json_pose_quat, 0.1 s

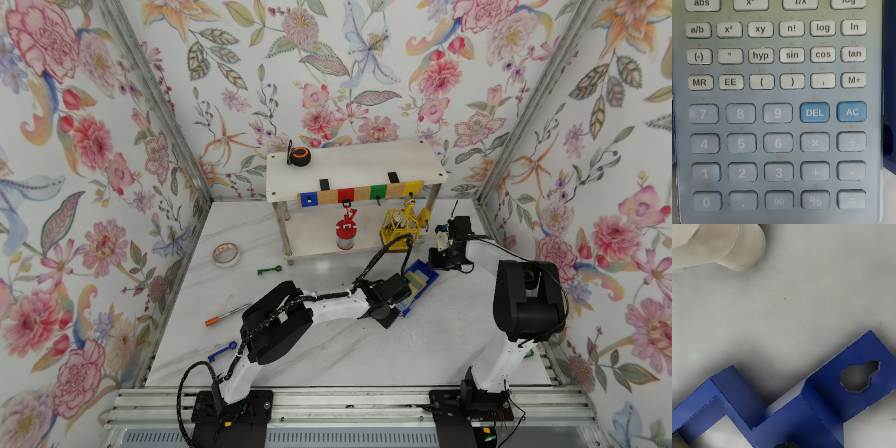R 404 -288 38, 33 18 -92, 0 -98 -19, 0. L 247 -113 20, 26 -31 -91, -73 -68 2, 36. Camera -110 31 878, 64 1 -77, 0 -100 -1
{"right": {"position": [0.404, -0.288, 0.038], "rotation": [0.096, -0.981, 0.016, -0.169], "gripper": 0.000}, "left": {"position": [0.247, -0.113, 0.020], "rotation": [0.093, 0.897, -0.390, 0.188], "gripper": 0.036}}

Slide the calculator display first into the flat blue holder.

{"right": {"position": [0.384, -0.282, 0.020], "rotation": [0.109, -0.987, 0.018, -0.119]}, "left": {"position": [0.260, -0.124, 0.023], "rotation": [0.095, 0.890, -0.393, 0.213]}}
